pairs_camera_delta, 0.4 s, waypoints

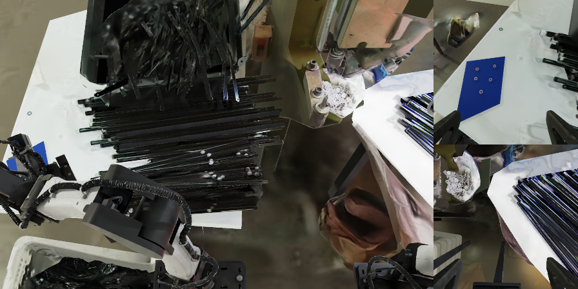R 465 -70 779, -1 2 100, 100 0 1, 94. L -406 59 931, -32 -31 90, 91 -37 20, 94. Camera 963, 0 -47 -88

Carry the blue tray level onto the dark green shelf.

L: position x=-48 y=+25 z=+59 rotation rx=+6.5 ry=-3.0 rz=-0.5
